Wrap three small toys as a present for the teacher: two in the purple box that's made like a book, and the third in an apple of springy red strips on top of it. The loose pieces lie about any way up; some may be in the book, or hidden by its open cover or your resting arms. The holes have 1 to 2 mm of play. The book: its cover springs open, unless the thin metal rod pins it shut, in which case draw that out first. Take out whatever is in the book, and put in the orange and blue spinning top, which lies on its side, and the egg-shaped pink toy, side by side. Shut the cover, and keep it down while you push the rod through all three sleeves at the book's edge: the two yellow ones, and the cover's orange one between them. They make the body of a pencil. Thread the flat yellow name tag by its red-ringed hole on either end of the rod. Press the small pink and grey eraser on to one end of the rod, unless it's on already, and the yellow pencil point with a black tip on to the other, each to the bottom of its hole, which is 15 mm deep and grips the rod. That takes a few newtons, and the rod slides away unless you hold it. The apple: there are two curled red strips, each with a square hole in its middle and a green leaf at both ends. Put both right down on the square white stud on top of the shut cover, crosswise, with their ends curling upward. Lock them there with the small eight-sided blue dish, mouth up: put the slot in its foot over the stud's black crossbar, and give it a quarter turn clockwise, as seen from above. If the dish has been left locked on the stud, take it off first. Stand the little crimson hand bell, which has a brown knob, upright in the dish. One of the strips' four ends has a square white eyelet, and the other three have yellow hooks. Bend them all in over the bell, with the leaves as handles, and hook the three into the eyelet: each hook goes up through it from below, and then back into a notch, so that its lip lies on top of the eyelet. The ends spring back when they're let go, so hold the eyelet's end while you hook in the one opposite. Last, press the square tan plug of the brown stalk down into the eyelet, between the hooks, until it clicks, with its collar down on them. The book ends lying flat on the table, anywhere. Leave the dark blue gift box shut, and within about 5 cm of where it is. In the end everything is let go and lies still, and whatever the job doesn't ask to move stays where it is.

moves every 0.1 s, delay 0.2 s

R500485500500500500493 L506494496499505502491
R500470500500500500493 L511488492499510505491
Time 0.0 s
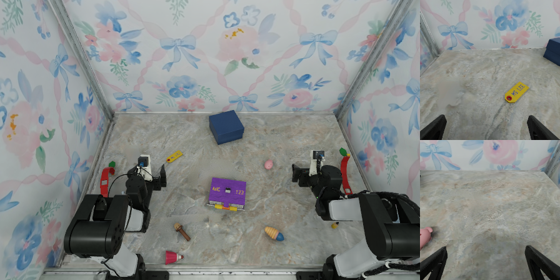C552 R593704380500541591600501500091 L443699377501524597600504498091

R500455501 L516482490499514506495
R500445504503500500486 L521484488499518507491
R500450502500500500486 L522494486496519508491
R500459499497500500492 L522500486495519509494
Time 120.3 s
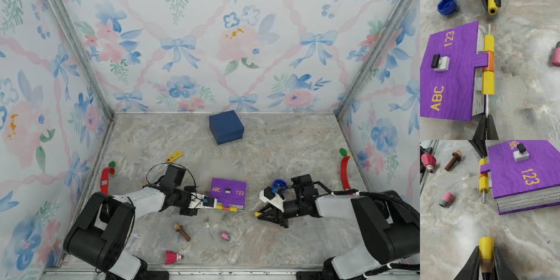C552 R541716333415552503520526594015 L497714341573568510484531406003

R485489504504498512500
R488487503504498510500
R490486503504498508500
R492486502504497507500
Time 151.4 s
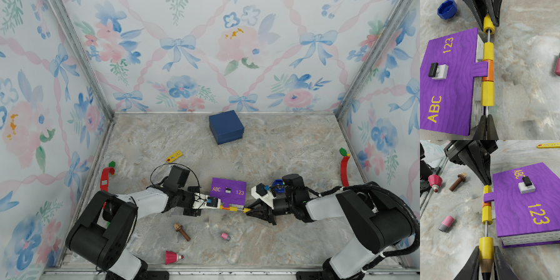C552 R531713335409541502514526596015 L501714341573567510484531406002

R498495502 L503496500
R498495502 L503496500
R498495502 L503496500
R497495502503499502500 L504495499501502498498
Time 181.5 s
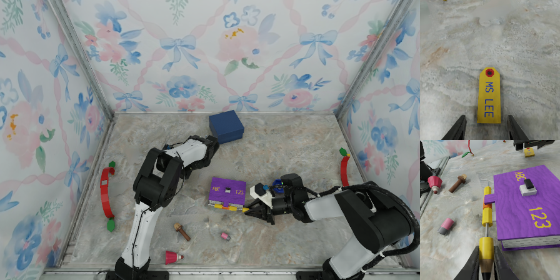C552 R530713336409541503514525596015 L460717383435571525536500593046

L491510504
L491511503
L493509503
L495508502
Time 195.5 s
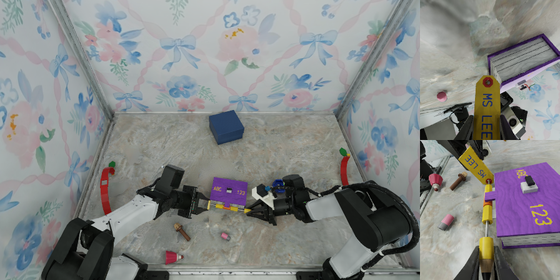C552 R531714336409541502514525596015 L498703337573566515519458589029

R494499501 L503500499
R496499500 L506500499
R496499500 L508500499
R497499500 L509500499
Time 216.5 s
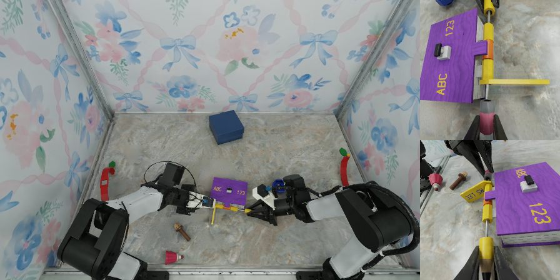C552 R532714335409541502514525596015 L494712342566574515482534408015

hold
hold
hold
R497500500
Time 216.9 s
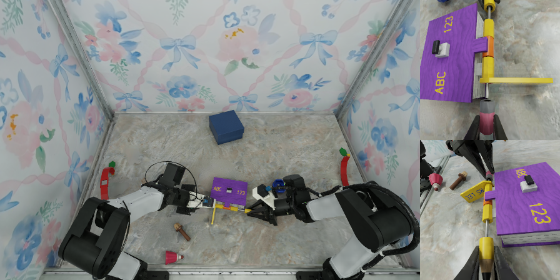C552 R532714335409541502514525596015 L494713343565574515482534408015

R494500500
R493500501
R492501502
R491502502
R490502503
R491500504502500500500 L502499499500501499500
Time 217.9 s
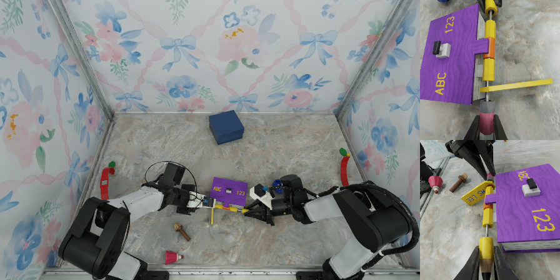C552 R529714335409541502514526595015 L494713343565574515482534408015

R494498505503499501500 L505497497500502497500
R494498505503499501500 L505497497500502497500
R494498505503499501500 L505497497500502497500
R495498505 L505497497500502497500
R496497505 L505497497500502497500
R497498504 L504497497500502498500
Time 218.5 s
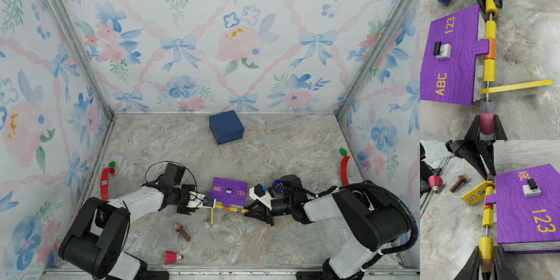C552 R529714335408540502513526596015 L494713343566574515482535408015

R499498503 L504497497
R499498503 L504497498
R499498503 L504498498
R499498503 L503498498
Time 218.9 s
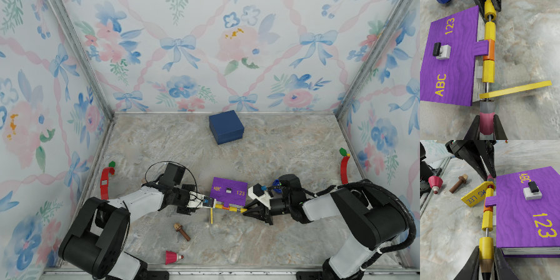C552 R528714336408540502513525596015 L494713343566574515482535408015

R500498503 L503498498
R500498503 L502498498
R500499502 L502498498
R500499502 L502498498
R500499502 L502498498
R500499502 L502498498
R500499502 L502498498
R500499502 L502498498
R499498503 L504497497499502498500
R498497503502500501500 L506496497499502497500
R498496503 L508496496500503496500
R497495504503500501500 L510495495500503496500
R496494504504499502500 L512494494499504495500
R496493504504499502500 L513493494499505494500
R495492505505499502500 L515492493500505494500
R494491505505499503500 L517491492500506493500
R494491505505499503500 L517491492500506493500
R494491505505498503500 L517491493500506493500
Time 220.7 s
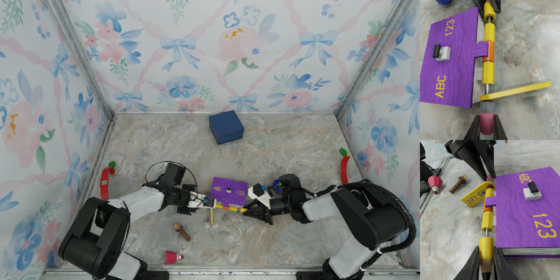C552 R528714336408540502513525596015 L495713342566573515482535408015

R495491504505498503500 L515492493500505494500
R495491504505498503500 L515491493500505494500
R495491504505498503500 L515492493500505494500
R495491504505498503500 L515492493500505494500
R495491504505498503500 L515492493500506494500
R495491504505498503500 L515492493500506494500
R495491504505498503500 L515491493500506494500
R495491504505498503500 L515491493500506494500
R496493504504499502500 L511494495500504495500
R498495503503500501500 L509495497500503496500
R499497503 L507497498500502497500
R499497503502500501500 L506497498
R500499503501501500500 L504499499500500499500
R500500502 L502501501500499500500
R501502502499501499500 L500502502500498501500
R501502502 L499503502
R501502501 L499503502
R501502501 L500502502
R501502501 L500503502
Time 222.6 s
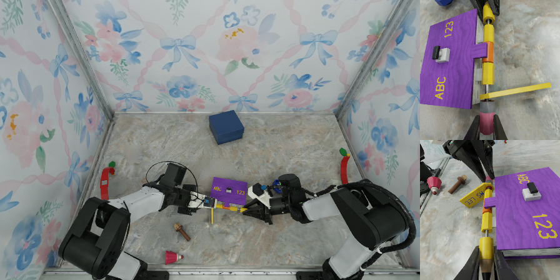C552 R528714336408540502513525596015 L495712342566573515482534408015

R501502501 L500502502
R501502501 L499502502
R501502501 L499502502
R501502501 L500503502
R501502501 L500502502
R501502501499501499514 L500502502500499501514
R501502501499501499506 L499502502500499501509
R501502501 L498503502501498502505
R503504498 L490507506500495505500
R503504496 L488509506500495506500
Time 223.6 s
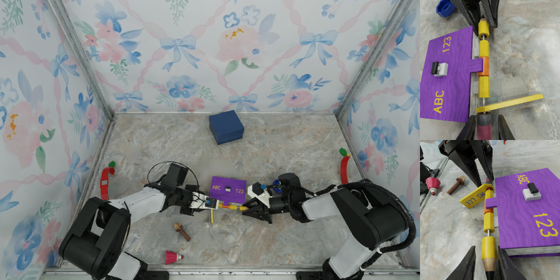C552 R528713338409540504514524596021 L498711341570570513481536408025

R503504496 L488509505500495506500
R503504496 L490509503500496506500
R502504496 L491508502499497505500
R502504496 L493506500499498504500
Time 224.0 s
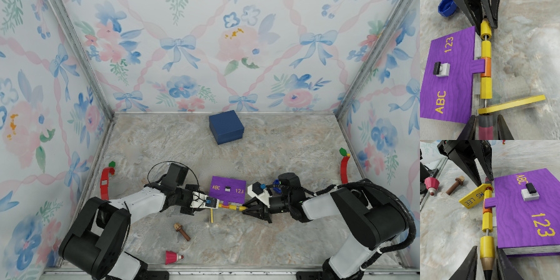C552 R528713338409540504514524596021 L498711342569571514482536409025

R502504496 L495505499498499503500
R502504496 L497504498
R502504496 L499502498
R502504496
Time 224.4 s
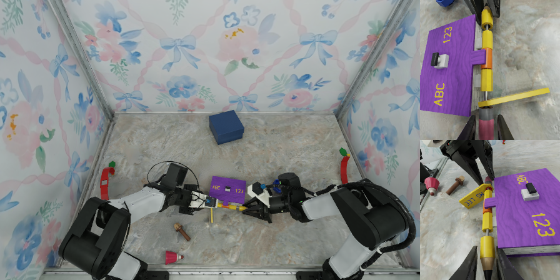C552 R528713337409540504514524596021 L496713342565574515483534408025

R501503496
R501502497
R501501498
hold
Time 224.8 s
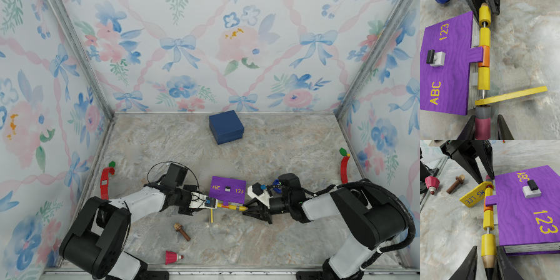C552 R528714337409541503514525596021 L495713342565574515482534408025

hold
R500501498
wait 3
R509497499 L496494499
R519493498 L491489497
R526488498 L487485496
R527482497502498501500 L486480495
R517485495503497502500 L485474494501499498500
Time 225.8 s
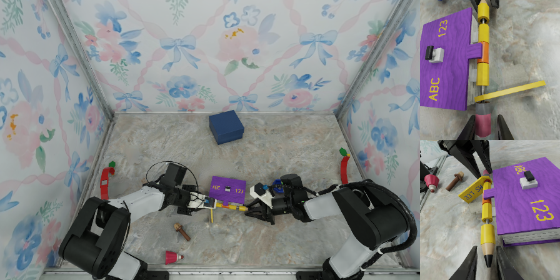C552 R533714337410542504517528595021 L493713342564576515483533407025

R507489496503496502500 L484471493501498497500
R500491498503496502500 L481465493500492495500
R498491501504497502500 L478461494500488493500
R498490504504498502500 L481465494499488493500
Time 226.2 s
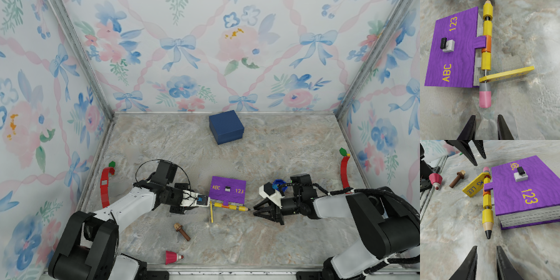C552 R538713335410543503517529594021 L487705341563575519487534407025

R497489505505498502500 L479470494498484492504
R497490505504499502500 L476475494497481492500
R498492504503499502500 L471478494497477491505
R499497502 L469483492497476490500
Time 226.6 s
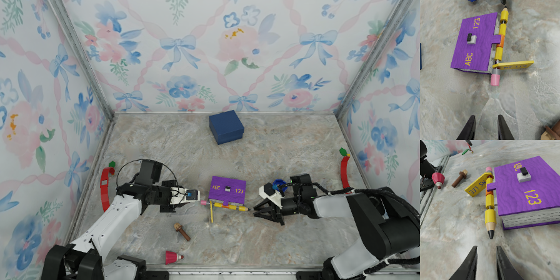C552 R537711335409542502515527595021 L478695342563571531504537407027

L469490491495476490500
L470493491495476489500
L471494492495476489505
L471495492496476489505
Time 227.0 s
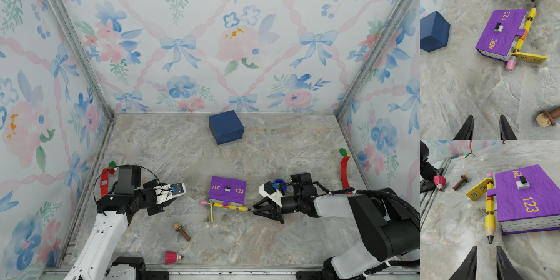C552 R537710336409541502514526596021 L466689341557567548532536412029

L471496493496477489505
L471498494497477489500
L472500494497477489500
L472500494498477489500
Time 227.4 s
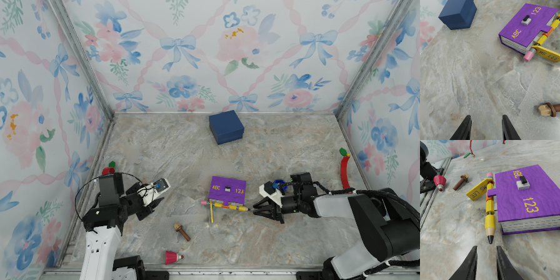C552 R537710336409541502514526596021 L455686340547563562557532424036

L472500495499477489505
L471501496499477489505
L471503497499477489505
L471503497500477489500
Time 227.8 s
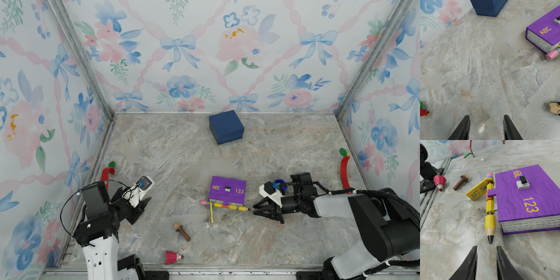C552 R537710336409541502514526596021 L443685339533561572577526442040

L471503497501477490500
L470503498501477490500
L469504499502477491500
L467504501503476492500
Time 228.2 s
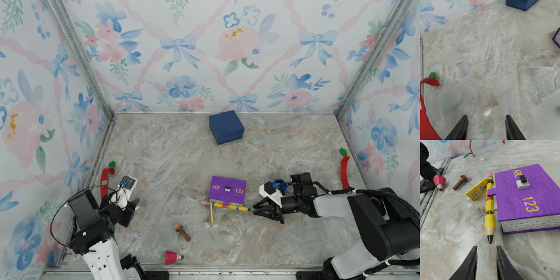C552 R537710336409541502514526596021 L433687337519561577592517464042

L465505502503476493500
L462504502503475494500
L461504502503475496500
L464506502503477497500
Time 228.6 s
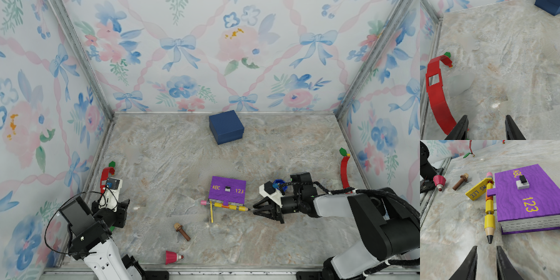C552 R537710336409541502514526596021 L424689337506560580599508487042

L469506502503481498500
L472505502503484499500
L475504502503486500500
L479503503503488501500
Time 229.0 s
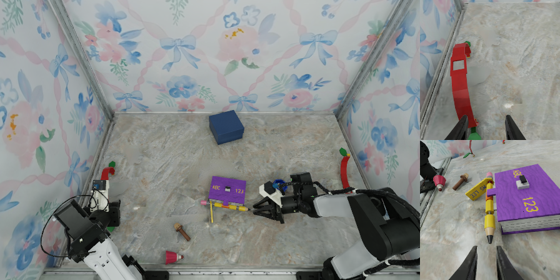C552 R537710336409541502514526596021 L416692336495561579600502506042

L482503502503490502500
L482502502503490502500
L483502502502491502500
L483502502502491502500
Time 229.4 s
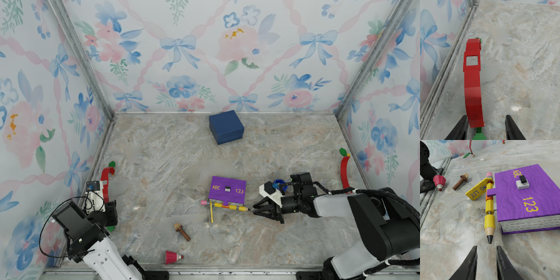C552 R537710336409541502514526596021 L412694336489561579599499514042

L485501502502492503500
L488500501503494504500
L490498501503496504500
L491497502503497504500
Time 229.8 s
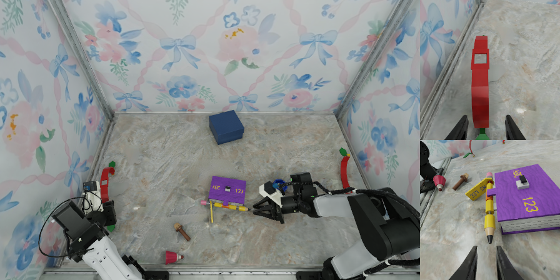C552 R537710336409541502514526596021 L410695336486562577598498519042

L492496502503497504500
L492496502503497504500
L493497502502498503500
L495498501502498503500
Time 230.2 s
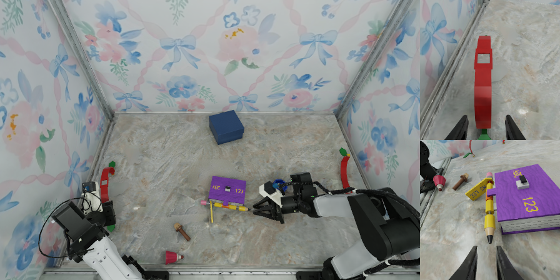C552 R537710336409541502514526596021 L409695336484561578598499521042

L497497501
hold
hold
hold
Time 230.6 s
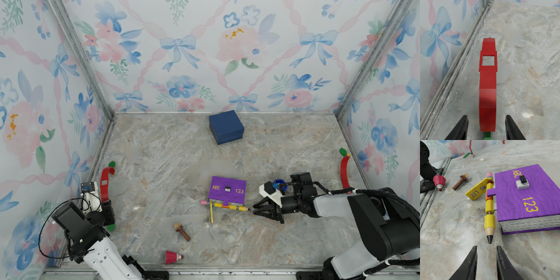C552 R537710336409541502514526596021 L408695337482559578597500523042

hold
hold
hold
hold
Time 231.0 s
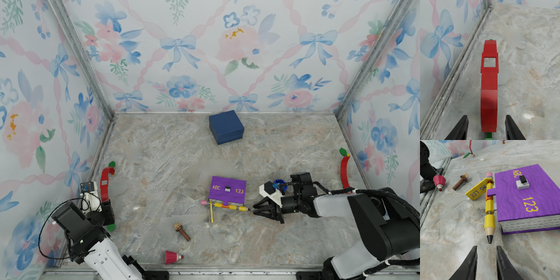C552 R537710336409541502514526596021 L408694337481559579597501523042

L500505507498501498500
L500509512497502498500
L499510514497502498500
L497507513
L494502512501500501500
L495501511
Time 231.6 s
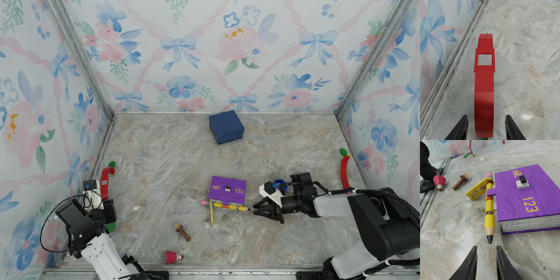C552 R537710336409541502514526596021 L408699340485563576598498521042

L496501509
L497502508
L498503508
L498505508
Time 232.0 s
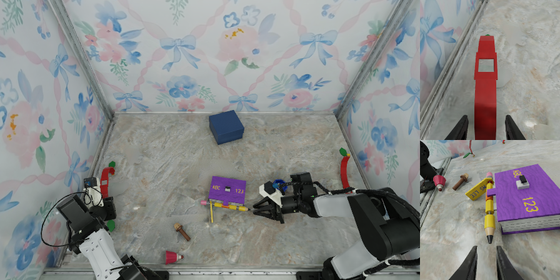C552 R537710336409541502514526596021 L407699342485563576598498521042

L498506507
L498504505
L499502503
hold
